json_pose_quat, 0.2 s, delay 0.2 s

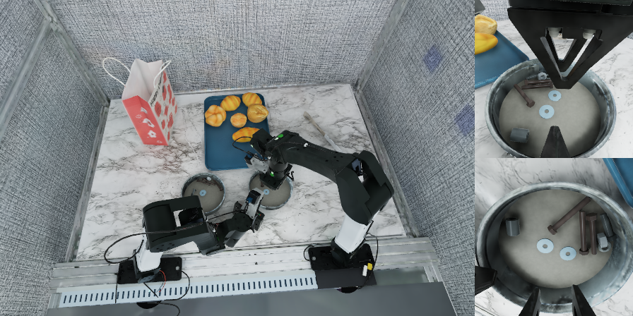R 247 -115 70, -1 1 -100, 76 -65 -2, 28. L 196 -66 51, 73 -62 -29, -64 -77 3, 0. Camera -142 14 935, 50 -1 -87, -6 -100 -2
{"right": {"position": [0.247, -0.115, 0.070], "rotation": [0.007, -0.907, -0.420, 0.004], "gripper": 0.028}, "left": {"position": [0.196, -0.066, 0.051], "rotation": [0.215, 0.757, -0.265, 0.557], "gripper": 0.000}}

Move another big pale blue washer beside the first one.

{"right": {"position": [0.247, -0.117, 0.077], "rotation": [0.002, -0.906, -0.424, 0.001]}, "left": {"position": [0.193, -0.062, 0.043], "rotation": [0.196, 0.768, -0.283, 0.540]}}
